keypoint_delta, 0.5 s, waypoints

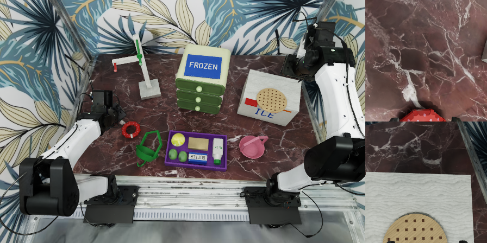R 381 564 511, 17 80 57, 96 0 -29, 50. L -299 745 443, -9 81 57, 79 -29 54, 41. Camera 844, -2 88 48, 100 2 0

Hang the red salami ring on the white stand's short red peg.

R501497496503493511511493504 L476479486554538419599533389
